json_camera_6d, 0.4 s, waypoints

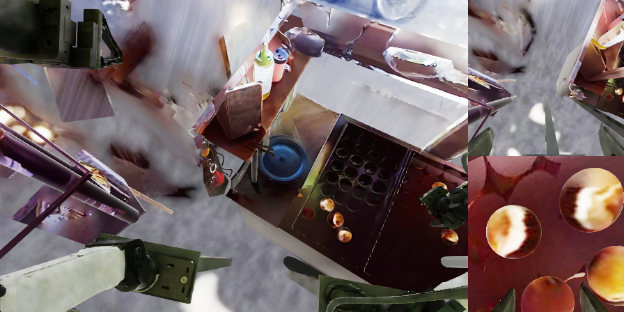R 598 150 761, 38 15 91, 58 73 -36, 56. L -203 -137 344, 18 -7 98, 98 11 -18, 92. Camera 829, -9 -37 -92
{"right": {"position": [0.598, 0.150, 0.761], "rotation": [0.725, -0.662, -0.189, 0.576, 0.734, -0.360], "gripper": 0.056}, "left": {"position": [-0.203, -0.137, 0.344], "rotation": [0.093, -0.992, -0.089, 0.979, 0.108, -0.175], "gripper": 0.092}}

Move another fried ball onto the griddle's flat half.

{"right": {"position": [0.600, 0.128, 0.724], "rotation": [0.726, -0.663, -0.184, 0.578, 0.733, -0.360], "gripper": 0.056}, "left": {"position": [-0.203, -0.137, 0.344], "rotation": [0.094, -0.991, -0.091, 0.979, 0.109, -0.175], "gripper": 0.092}}
